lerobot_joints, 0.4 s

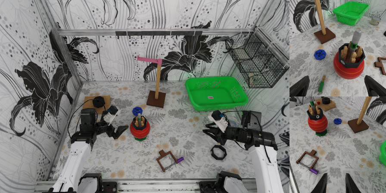R joints -14 50 53 -62 -49 -51, 210 -226 240, 50 65 -57, 79 -62 -1, 32. L joints 0 57 39 -21 46 30, 276 192 204, 55 -70 -45, -79 -61 -1, 91. Camera -143 68 919, 63 0 -78, -1 -100 0
{"right_j1.pos": -13.6, "right_j2.pos": 50.3, "right_j3.pos": 53.3, "right_j4.pos": -62.3, "right_j5.pos": -48.5, "right_j6.pos": -50.7, "right_grip.pos": 35, "left_j1.pos": 0.2, "left_j2.pos": 57.3, "left_j3.pos": 38.6, "left_j4.pos": -21.0, "left_j5.pos": 46.4, "left_j6.pos": 29.8, "left_grip.pos": 99}

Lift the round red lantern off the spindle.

{"right_j1.pos": -13.6, "right_j2.pos": 50.3, "right_j3.pos": 53.3, "right_j4.pos": -62.3, "right_j5.pos": -48.5, "right_j6.pos": -50.7, "right_grip.pos": 35, "left_j1.pos": -8.9, "left_j2.pos": 47.8, "left_j3.pos": 24.5, "left_j4.pos": -3.9, "left_j5.pos": 39.8, "left_j6.pos": 17.2, "left_grip.pos": 100}
